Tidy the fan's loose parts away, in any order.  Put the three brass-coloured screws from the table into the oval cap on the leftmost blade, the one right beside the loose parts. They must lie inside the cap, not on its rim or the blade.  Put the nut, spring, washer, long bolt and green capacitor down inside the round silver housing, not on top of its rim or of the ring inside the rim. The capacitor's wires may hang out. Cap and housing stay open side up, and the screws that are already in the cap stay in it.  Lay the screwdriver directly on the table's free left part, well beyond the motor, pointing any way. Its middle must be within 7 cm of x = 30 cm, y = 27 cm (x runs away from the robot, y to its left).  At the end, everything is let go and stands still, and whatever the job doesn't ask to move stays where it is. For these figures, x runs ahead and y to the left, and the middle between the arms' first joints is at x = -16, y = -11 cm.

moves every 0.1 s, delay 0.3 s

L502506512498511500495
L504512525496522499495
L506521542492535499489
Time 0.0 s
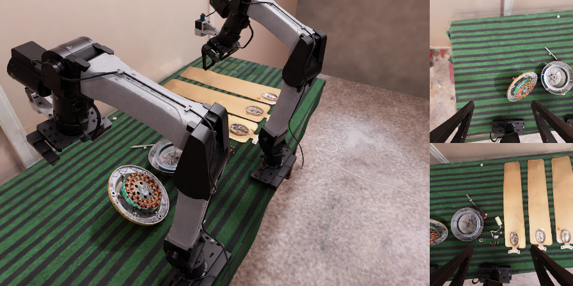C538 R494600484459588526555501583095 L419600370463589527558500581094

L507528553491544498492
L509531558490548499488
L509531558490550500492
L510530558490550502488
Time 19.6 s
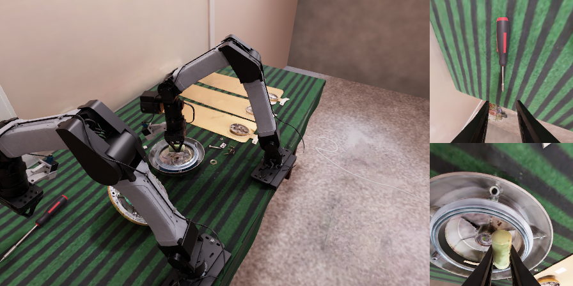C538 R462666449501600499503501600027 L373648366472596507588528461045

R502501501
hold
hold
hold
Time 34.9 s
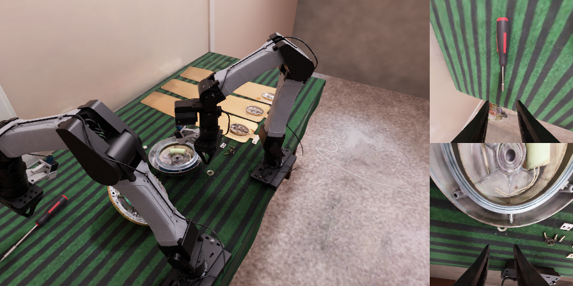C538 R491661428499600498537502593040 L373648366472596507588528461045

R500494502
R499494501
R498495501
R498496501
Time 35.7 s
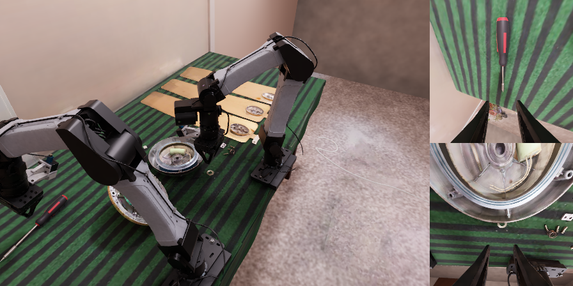C538 R492660428501600499543501590040 L373648366472596507588528461045

hold
hold
hold
hold
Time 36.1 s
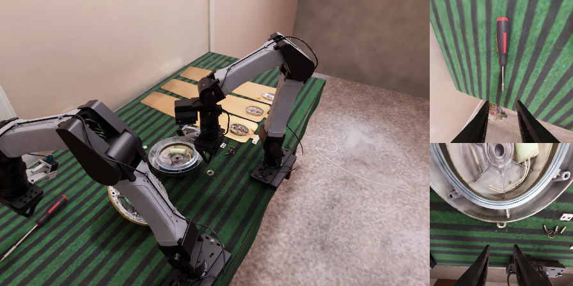C538 R492659429500600499543500590040 L373648366472596507588528461045

R496509500
R493518499499500502500
R493526500
R497534500
R501534500
R500531500
R500528500500500499500
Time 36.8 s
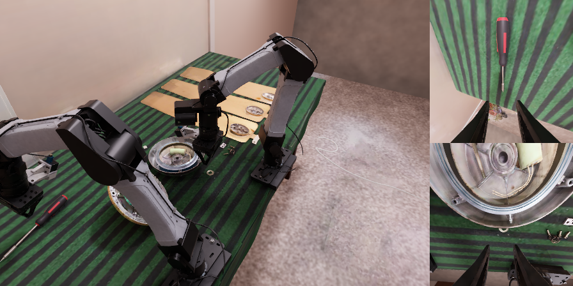C538 R490663428498600499543502590040 L373648366472596507588528461045

R501528500
R504525500
R506521501500500497500
R506516501
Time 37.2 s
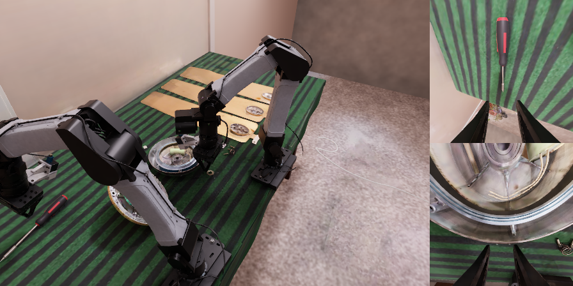C538 R490670428498600499543502590040 L373648366472596507588528461045

R505513501
R506511501
R507511501500500497500
R508511501500500496500
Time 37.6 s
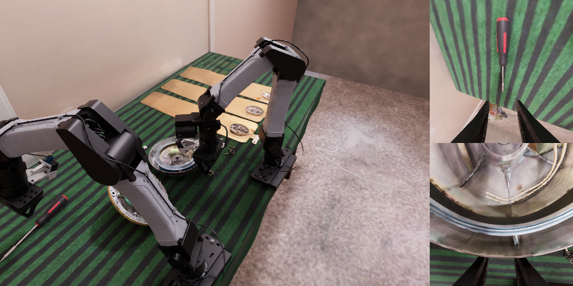C538 R489672428498600499543502590040 L373648366472596507588528461045

R508511501500500496500
R507509501500500497500
R504505500
hold
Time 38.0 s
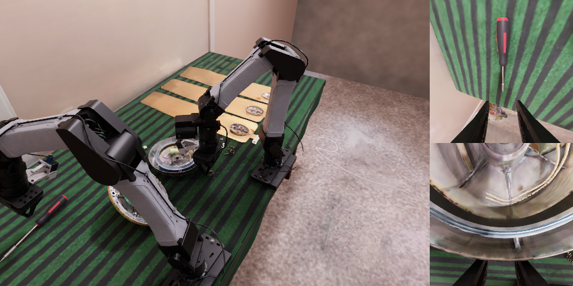C538 R490674428499600499543501590040 L373648366472596507588528461045

hold
hold
hold
hold
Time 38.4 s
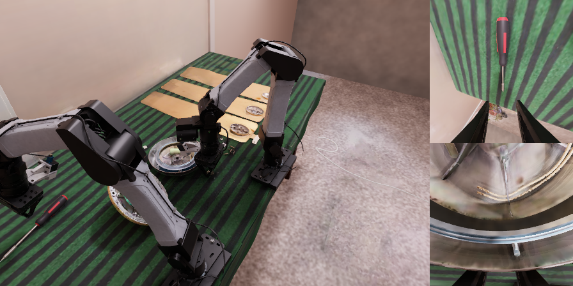C538 R491675428500600499543501590040 L373648366472596507588528461045

R501501500
R500503500
R500503500500500500477
R500502500500500500477
R501501500500500499487
R501501500500500499493
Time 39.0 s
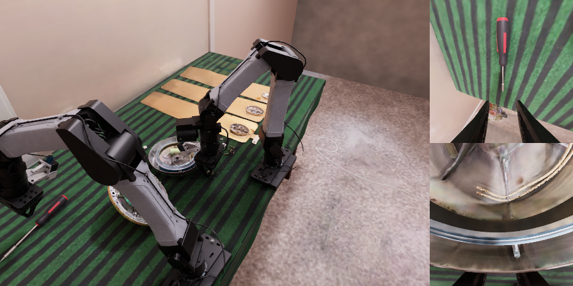C538 R491676428500600499543501590030 L373648366472596507588528461045

R501501500500500499493
R501501500500500499493
R508485501501500496490
R514470502501500494490
R508447502501499495504
R497430501500498501500
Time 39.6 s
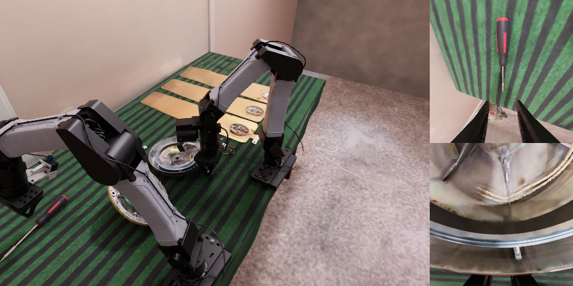C538 R491676428501600499543501590024 L373648366472596507588528461045

R469444510500498504490
R452468521500498504490
R443500528500499501504
R439519528500499501500
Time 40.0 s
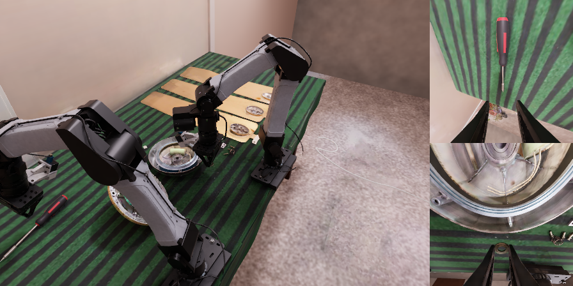C538 R488659429499600499542501591024 L373648366472596507588528461045

R459528517500498502490
R475531508500498503490
R488518501500498503504
R493508499500499503500
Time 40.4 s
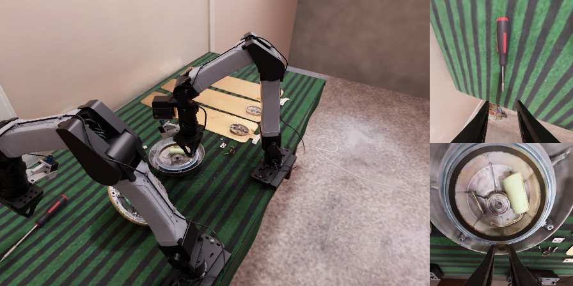C538 R472665438504600499545499589024 L373648366472596507588528461045

R493501499500499503490
R495498499
R497498499500499502504
R498498499
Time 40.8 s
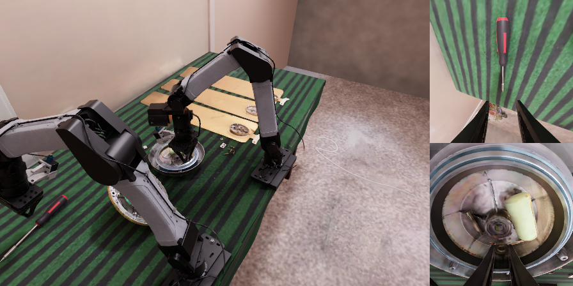C538 R470670439502600499544500590024 L373648366472596507588528461045

R499498499500500501490
R499498499
R500498499500500501504
hold
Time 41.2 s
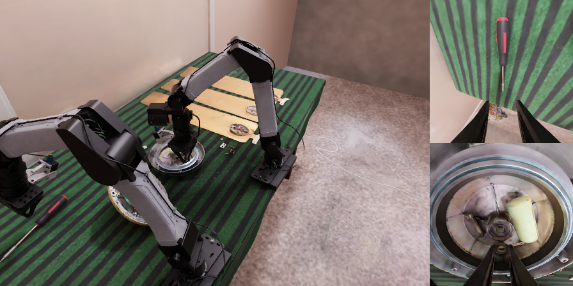C538 R470670439501600499543500590024 L373648366472596507588528461045

R500498500500500501490
R499497500
R498497500500500501504
R498497500
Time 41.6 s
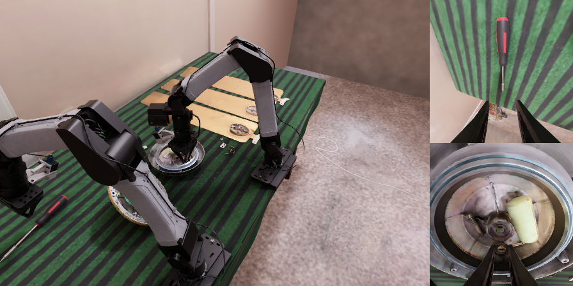C538 R470670439502600499543500590024 L373648366472596507588528461045

R498501500500500501490
R497503500
R498505500500500501514
R500505500500500500514
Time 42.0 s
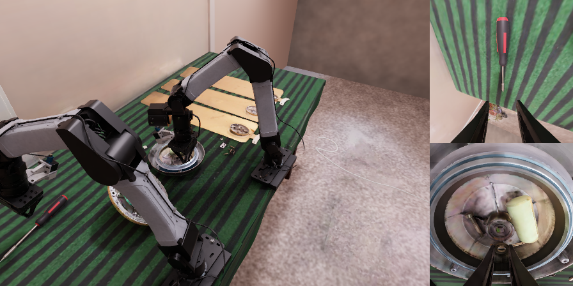C538 R470670439501600499543500590024 L373648366472596507588528461045

R504504500500500498510
R505502500
R508488500500500496500
R510474499500499495500
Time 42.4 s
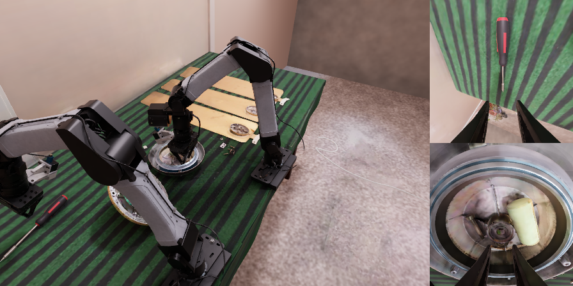C538 R469671439500600499543501590037 L373648366472596507588528461045

R513456502500494497500
R512443506500489500500
R531460515500480501494
R549483523500472500494
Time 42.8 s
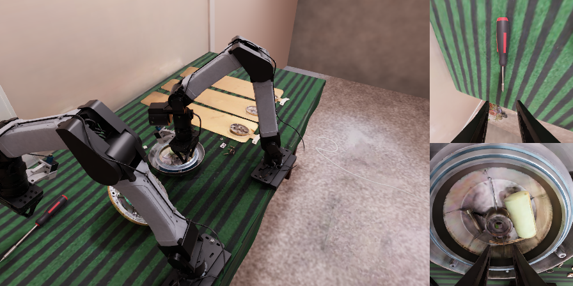C538 R471666439502600499542500591037 L373648366472596507588528461045

R567506527501468497492
R572515526501465495495
R563518525501466497493
R555519526501468500495
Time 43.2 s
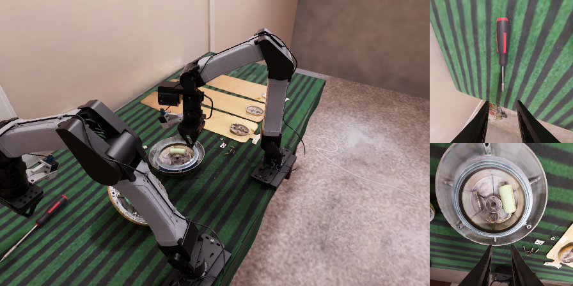C538 R483656445497600499524501597029 L373648366472596507588528461045

R537528517501477499500
R521534508500485498500
R505526502500490499500
R498515502500495500500
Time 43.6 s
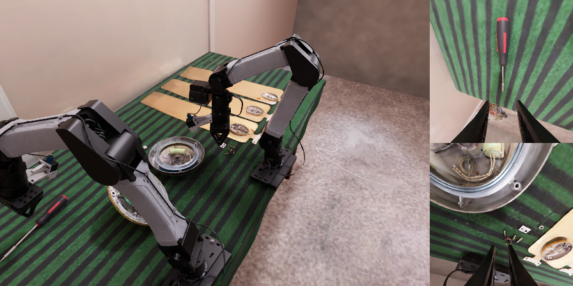C538 R504662453500600499500501600022 L373648366472596507588528461045

R495505503
R497503502
R499503501
R500503501
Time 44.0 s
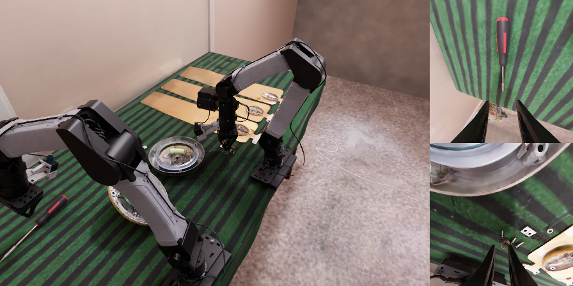C538 R506667453500600500492500600022 L373648366472596507588528461045

R501503500
hold
hold
hold
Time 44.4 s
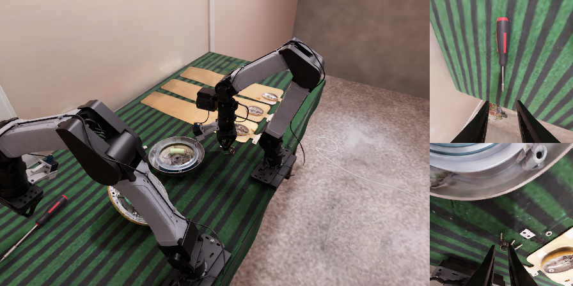C538 R505668453501600499491501600022 L373648366472596507588528461045

R498506501
R496512502501500502500
R497517501
R500518500500500501500
R501515500
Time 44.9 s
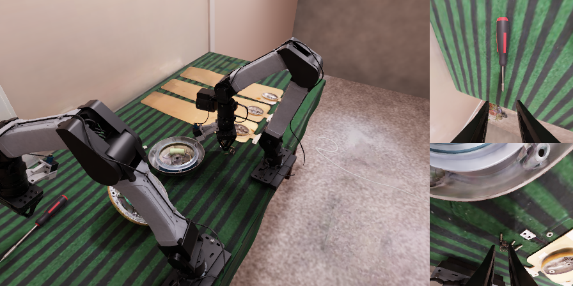C538 R505670453501600499491501600022 L373648366472596507588528461045

R501511500500500500500
R501507499
R500504499
R501502499
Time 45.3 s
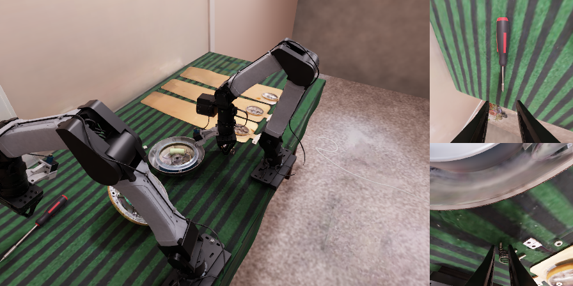C538 R505674453501600499491501600022 L373648366472596507588528461045

R502502499
R502502498
R502502498
R502502498
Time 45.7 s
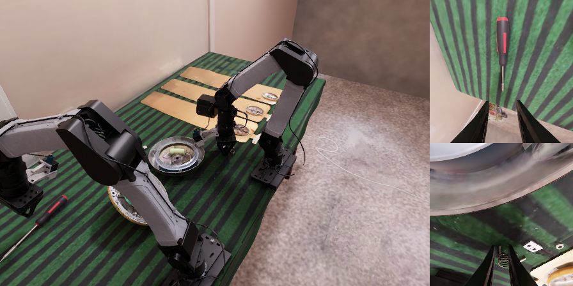C538 R505675453500600500491500600022 L373648366472596507588528461045

R502501499
hold
hold
hold
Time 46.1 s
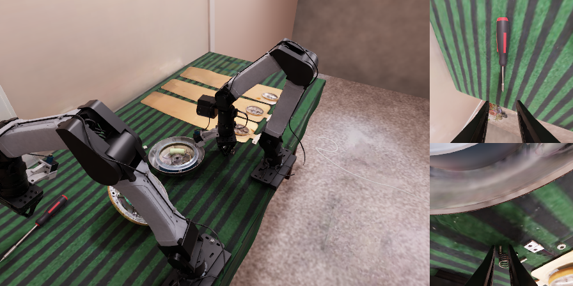C538 R505675453500600499491501600022 L373648366472596507588528461045

R500501499500500500478
R500501500500500499478
R500501500500500500493
R500501500500500500495
R505486498499500497495
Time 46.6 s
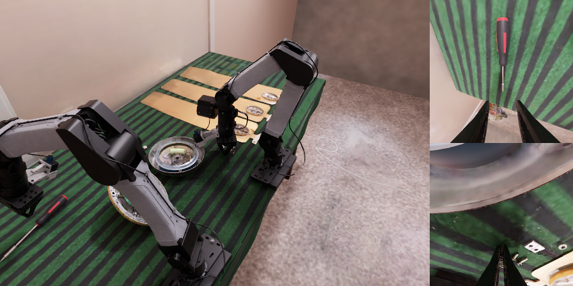C538 R506675453500600499491501600007 L373648366472596507588528461045

R510472496498500495495
R513456508498506496495
R511446523500512500495
R520458543501522502495
R528474554501528501495
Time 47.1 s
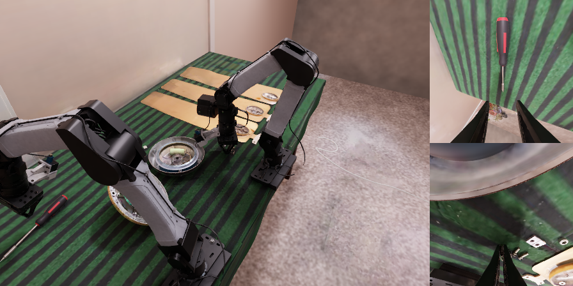C538 R507671453503600498492502600007 L373648366472596507588528461045

R535487559500532500495
R533490562500533500495
R527496563502531501495
R524502563504530502495
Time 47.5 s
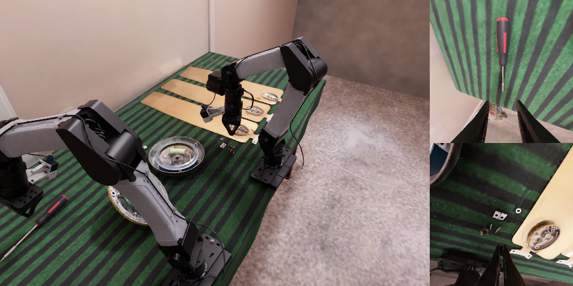C538 R515661470501600499527501596007 L373648366472596507588528461045

R514515540503519501495
R506525520502511501495
R499518507502504501495
R498510503
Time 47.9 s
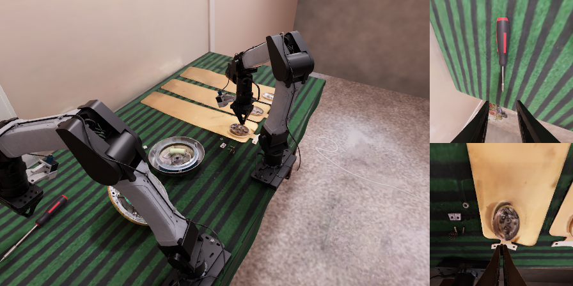C538 R525664487501600497558502581007 L373648366472596507588528461045

R497501506503501501495
R497498505
R498499503
R498498502
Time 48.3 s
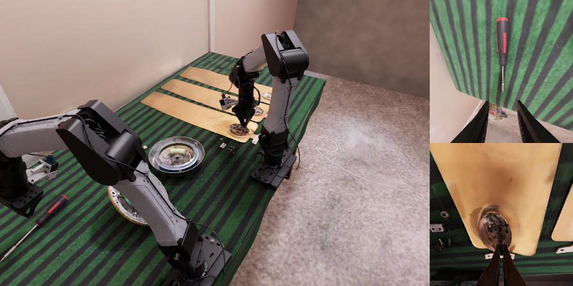C538 R525669488501600498560501580007 L373648366472596507588528461045

R499498501
R499498501
R499498501
hold
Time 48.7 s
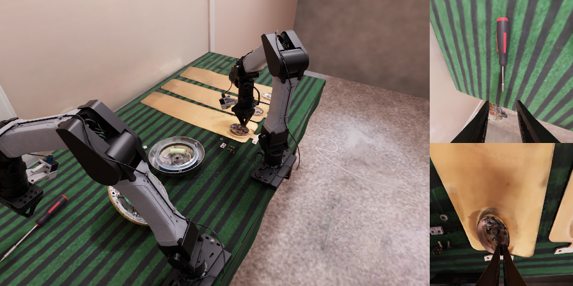C538 R525669489501600499561501580007 L373648366472596507588528461045

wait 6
R500500501500500500514
R500501501500500500510
R501500499499500500507
R501499496498500500500
R501485494498503500500
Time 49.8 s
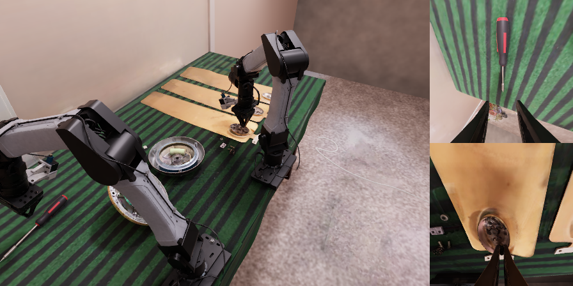C538 R525669489501600499561501580017 L373648366472596507588528461045

R500471491498505499500
R487471476500511500500
R476480458501516501500
R470499440498517501500
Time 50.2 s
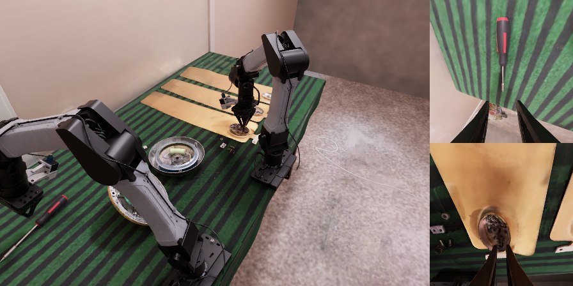C538 R525666488501600498562501579016 L373648366472596507588528461045

R471513434496519500500
R483526448495515498500
R493533465496511497500
R499525485498509499500
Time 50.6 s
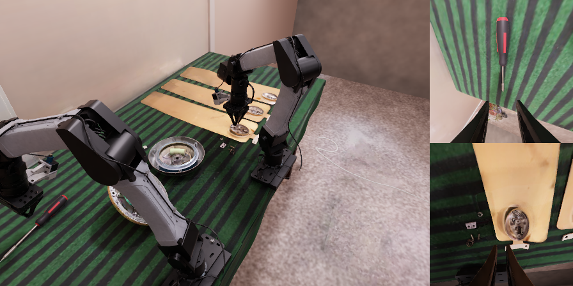C538 R514660474498600503566499575016 L373648366472596507588528461045

R499515496499507500500
R497507501500504501500
R499506501
R501506499
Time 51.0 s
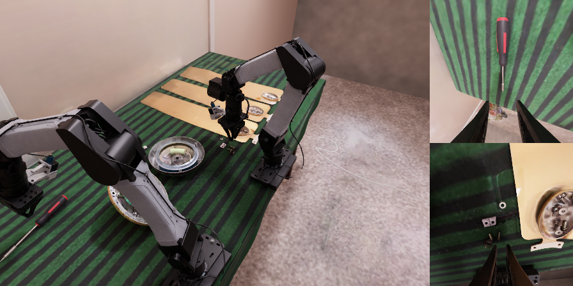C538 R512667465500600500572500570016 L373648366472596507588528461045

R501506498
R502506498
R502504498
R501502499
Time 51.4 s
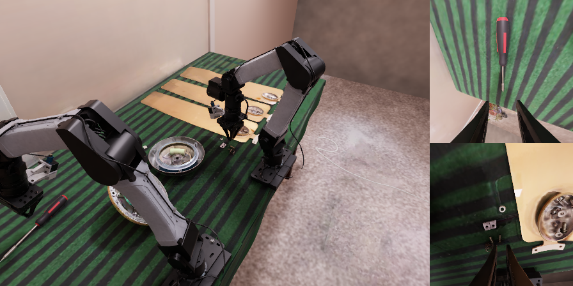C538 R511668466499600500573500568016 L373648366472596507588528461045

hold
hold
hold
hold
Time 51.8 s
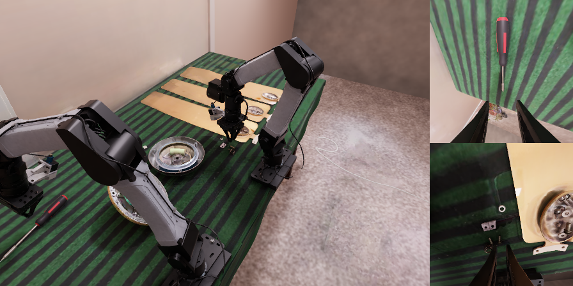C538 R512669465500600500573500568016 L373648366472596507588528461045

R499506498500501500500
R497512498501502501500
R498516498
R497516499
R497512501501501501500
R497509501
R497504501
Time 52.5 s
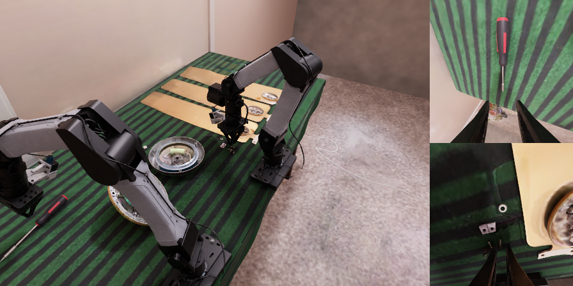C538 R513673464501600499574500567016 L373648366472596507588528461045

R497501501
R497500501
R498500501
R498500501
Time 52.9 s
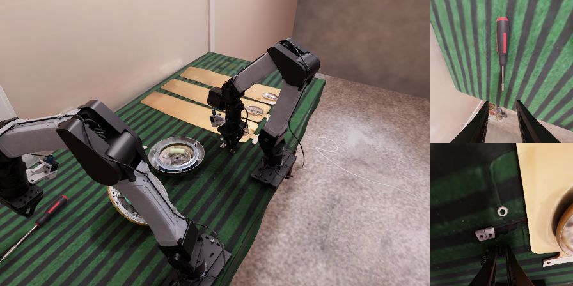C538 R513676464501600499575500566016 L373648366472596507588528461045

R498500501
R498500501
R498500501
R498500501
hold
R499500500500500500484
R499501500500500500484
R500501501500500500495
R501501501500500499495
R505487500499497498495
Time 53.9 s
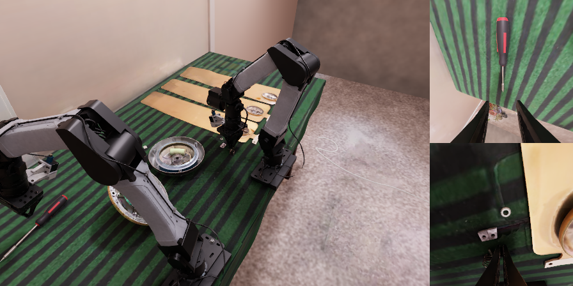C538 R512676464500600499575501567007 L373648366472596507588528461045

R509474498498493496495
R511464519499485498495
R512458539500477500495
R517467558501474501495
R519478563501471499495
R517501541498477498495
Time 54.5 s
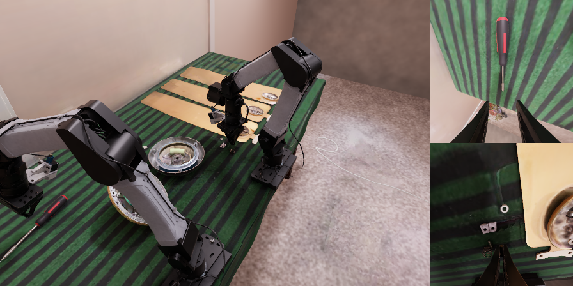C538 R513668469499600499570501572007 L373648366472596507588528461045

R512517520497484497495
R506515505498489498495
R503508501499493499495
R502501501500496500495
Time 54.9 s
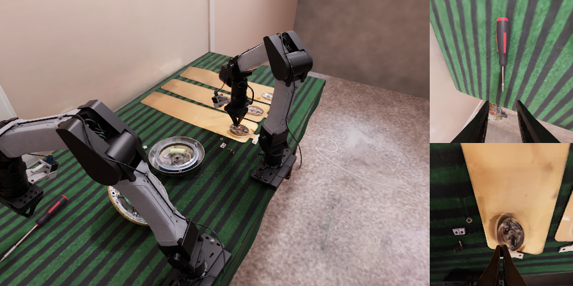C538 R518666486500600500557500582007 L373648366472596507588528461045

R502499500
R502499499
R503499498
R503499498
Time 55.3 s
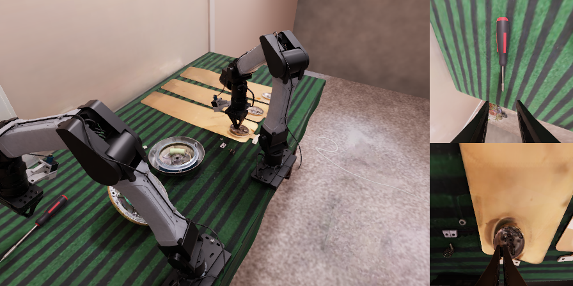C538 R518669486500600500553500585007 L373648366472596507588528461045

R503499498
R502499498
R502499498
R501499499
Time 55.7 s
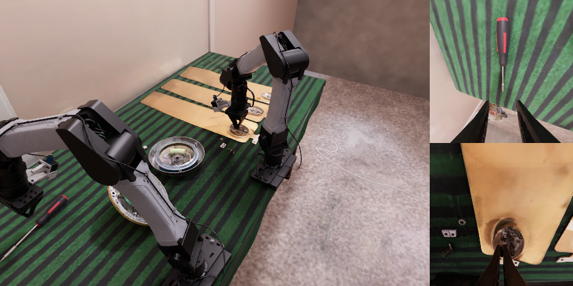C538 R518669486500600500551500586007 L373648366472596507588528461045

hold
hold
hold
R499499501
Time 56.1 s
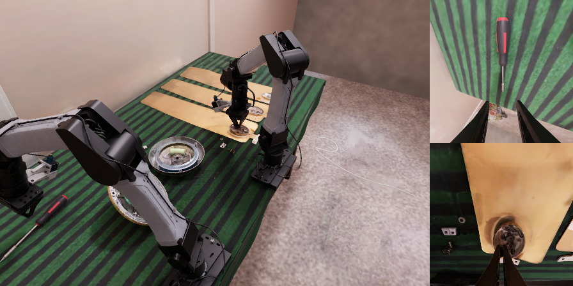C538 R519669486500600499551501586007 L373648366472596507588528461045

R499500501500500500514
R499501501500500500510
R500499499499501500507
R502498496498502499500
R501482491498509499500
